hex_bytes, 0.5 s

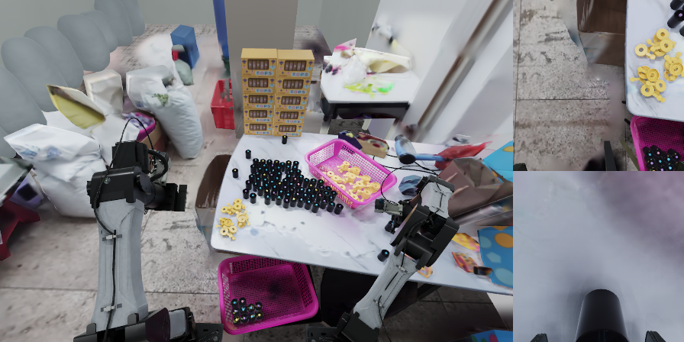R 533 807 457, -13 99 5, 41 1 91, 62. L -246 529 379, 1 87 50, 100 0 -3, 92. Camera 846, 0 74 68, 100 0 0

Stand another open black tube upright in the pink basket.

800800800820803814C2C800800800800800800000
